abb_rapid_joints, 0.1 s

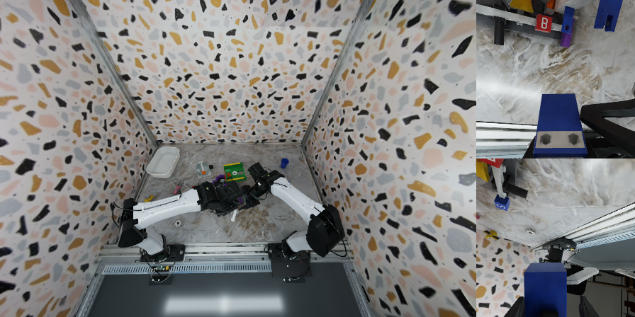R joints 32 80 63 -59 -45 94, 171 -60 182, -21 69 -69, -86 -47 -20, 46. L joints -67 94 85 -61 -7 -90, 157 -28 186, 25 -28 -93, 35 -87 35, 32. Camera -138 -48 898, 64 -2 -77, -1 -100 1
T_ROB_R: MoveAbsJ [32.1,80.4,63.2,-58.7,-44.6,94.4], vmax, fine, tool0;
T_ROB_R: g_MoveTo 46.5;
T_ROB_L: MoveAbsJ [-67.4,93.9,85.1,-61.4,-6.9,-90.0], vmax, fine, tool0;
T_ROB_L: g_MoveTo 32.0;

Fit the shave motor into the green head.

T_ROB_R: MoveAbsJ [32.9,80.9,62.3,-55.8,-43.1,96.2], vmax, fine, tool0;
T_ROB_R: g_MoveTo 47.6;
T_ROB_L: MoveAbsJ [-67.3,93.9,85.3,-60.1,-6.5,-90.1], vmax, fine, tool0;
T_ROB_L: g_MoveTo 0.0;
